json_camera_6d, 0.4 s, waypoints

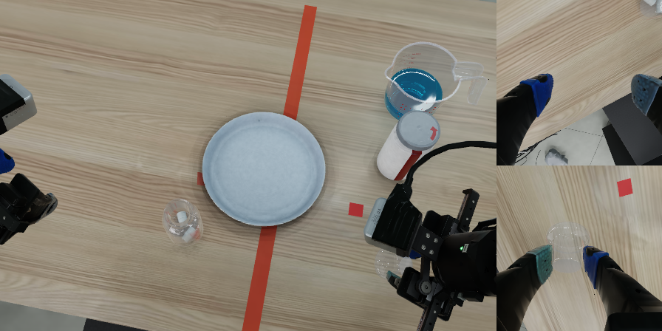R 172 113 570, -30 19 94, 44 -84 31, 24. L -237 20 537, 29 17 94, 76 56 -34, 66. Camera 656, 0 -39 -92
{"right": {"position": [0.172, 0.113, 0.570], "rotation": [-0.846, -0.508, -0.162, 0.443, -0.839, 0.315], "gripper": 0.024}, "left": {"position": [-0.237, 0.020, 0.537], "rotation": [0.584, -0.811, -0.038, 0.757, 0.561, -0.335], "gripper": 0.066}}

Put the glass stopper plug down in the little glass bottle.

{"right": {"position": [0.141, 0.104, 0.554], "rotation": [-0.738, -0.512, -0.439, 0.421, -0.858, 0.293], "gripper": 0.009}, "left": {"position": [-0.237, 0.020, 0.537], "rotation": [0.587, -0.809, -0.029, 0.759, 0.562, -0.329], "gripper": 0.065}}
